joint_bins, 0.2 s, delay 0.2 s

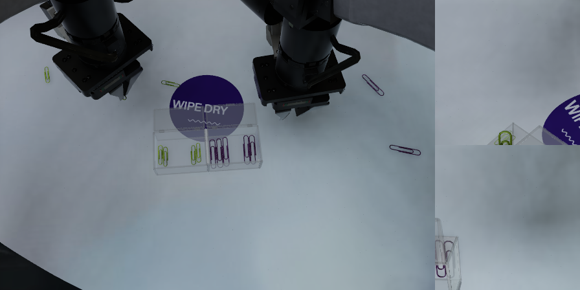R joints 35 115 94 -73 0 28, 294 -97 76, -7 -4 -100, 12 -99 3, 23. L joints -28 112 96 -75 1 -70, 323 142 98, -4 3 -100, 67 -74 -5, 7. Camera 55 18 567, 36 -2 -93, -4 -100 0

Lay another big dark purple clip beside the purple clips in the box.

112 127 126 128 129 102 65 117 124 123 129 128 136 7
